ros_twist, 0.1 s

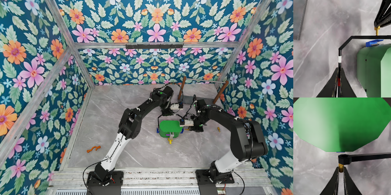R 274 -224 59, 2 25 -97, 100 -4 1, 11. L 382 -104 78, -3 -48 -88, -100 4 1, 6. Camera -114 71 888, 63 0 -78, -2 -100 -1

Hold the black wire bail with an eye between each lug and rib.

right_twist: {linear: {x: 0.000, y: 0.000, z: 0.000}, angular: {x: 0.00, y: 0.00, z: 0.00}}
right_gripper: {position: 0.000}
left_twist: {linear: {x: -0.006, y: 0.008, z: -0.027}, angular: {x: 0.15, y: 0.06, z: 0.02}}
left_gripper: {position: 0.000}
